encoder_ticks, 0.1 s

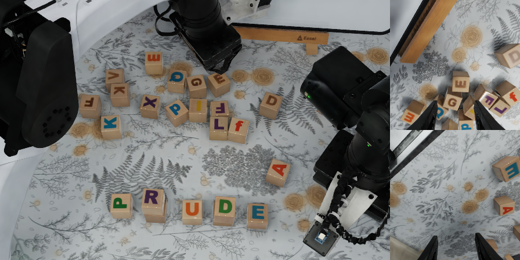R joints 41 75 57 -71 2 -106, 162 -176 105, 2 -3 -100, 56 83 -1, 48. L joints -35 131 119 -67 4 19, 398 14 83, 12 -16 -98, -81 -58 0, 47. Camera -99 -1 724, 49 5 -87, 7 -100 -2
2512,2903,2691,1242,2075,846,48,1649,3535,3406,1282,2088,2262,47

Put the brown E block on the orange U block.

2482,2900,2651,1276,2050,856,48,1642,3556,3415,1304,2107,2288,48
